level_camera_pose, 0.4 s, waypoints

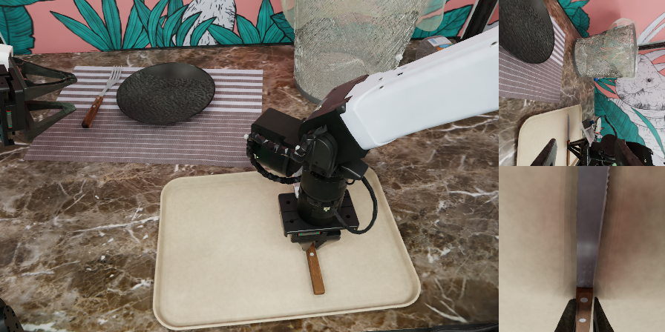R 90 530 307, 0 100 -1, 100 0 10, 13. L -258 346 437, 76 30 58, 35 -94 3, 47. Camera 551, 0 75 66, 100 1 0
R523632327500600499600500510013 L435587359576530558535406503047

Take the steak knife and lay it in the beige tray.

R522632326501600499600500509030 L435587359575530558535406503050
